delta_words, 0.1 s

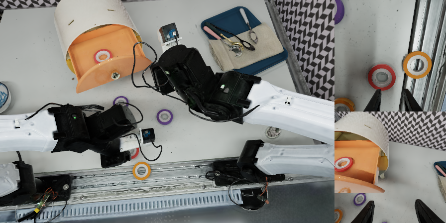R -7 489 364, -36 48 80, 91 -1 41, 62. L -122 657 175, 28 96 5, 21 -1 -98, 31. Camera 713, -1 91 42, 100 1 0

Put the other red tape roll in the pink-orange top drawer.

R right 0 tipaway 0 close 1 L right 2 down 10 away 2 tipaway 1 ccw 1 close 1
